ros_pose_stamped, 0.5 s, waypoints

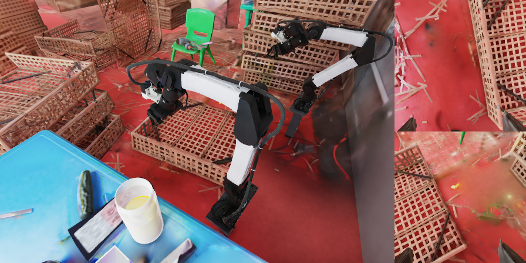R 263 -388 241, 72 -14 -68, -25 -97 -6, 76. L 353 404 236, 42 1 -91, 4 -100 1, 76. Camera -121 790 738, 45 -57 -69, -78 -62 0
right_pose: {position: {x: 0.2627, y: -0.3879, z: 0.2407}, orientation: {x: 0.907, y: -0.130, z: 0.401, w: 0.022}}
right_gripper: {position: 0.0756}
left_pose: {position: {x: 0.3530, y: 0.4040, z: 0.2355}, orientation: {x: 0.976, y: 0.020, z: 0.216, w: 0.001}}
left_gripper: {position: 0.0758}

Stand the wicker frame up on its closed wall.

right_pose: {position: {x: 0.2540, y: -0.3422, z: 0.0951}, orientation: {x: 0.856, y: -0.432, z: 0.269, w: 0.093}}
right_gripper: {position: 0.0751}
left_pose: {position: {x: 0.4633, y: 0.3511, z: 0.0888}, orientation: {x: 0.979, y: 0.067, z: 0.190, w: -0.015}}
left_gripper: {position: 0.0747}
